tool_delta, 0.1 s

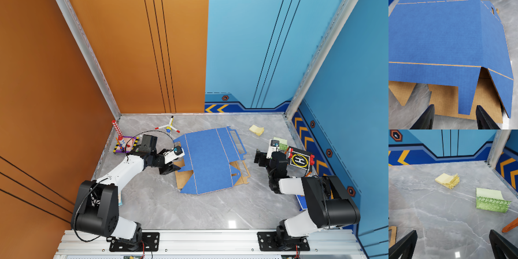R 369 790 522, 15 38 91, 99 -2 -15, 93. L -92 764 441, 68 68 26, 27 9 -96, 51. Camera 875, -1 76 65, 100 1 0

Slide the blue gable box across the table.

R500500500 L499508502488489499501
